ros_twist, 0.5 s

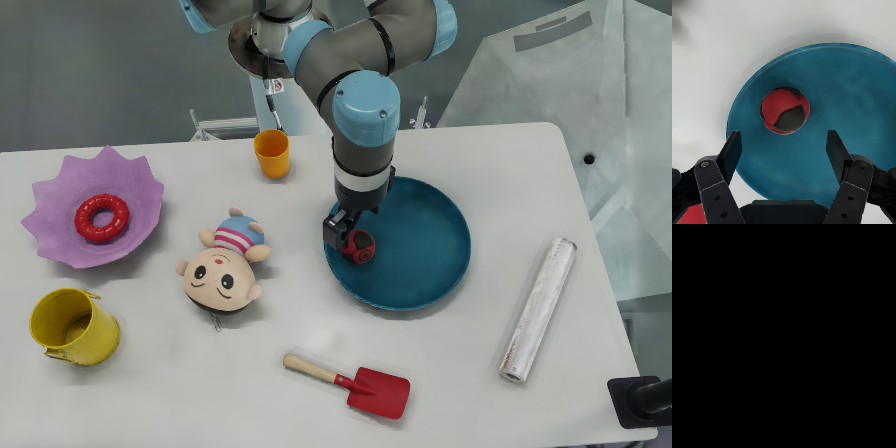R 411 340 100, 0 0 -100, -96 26 0, 78. Camera 792 470 887, -42 -18 -89, -41 91 1

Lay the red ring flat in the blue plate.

twist: {linear: {x: 0.001, y: -0.001, z: 0.058}, angular: {x: 0.00, y: 0.00, z: 0.00}}
gripper: {position: 0.078}
